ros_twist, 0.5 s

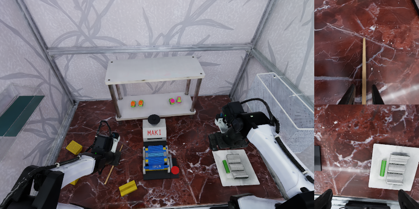R 233 -282 190, 22 2 -98, 8 -100 0, 89. L 297 216 36, 53 -16 -83, -29 -96 0, 23. Camera -116 22 828, 70 -4 -72, -6 -100 0

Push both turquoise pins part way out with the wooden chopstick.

right_twist: {linear: {x: 0.000, y: 0.000, z: 0.000}, angular: {x: 0.00, y: 0.00, z: 0.00}}
right_gripper: {position: 0.089}
left_twist: {linear: {x: 0.013, y: -0.004, z: -0.031}, angular: {x: 0.00, y: 0.02, z: 0.00}}
left_gripper: {position: 0.023}
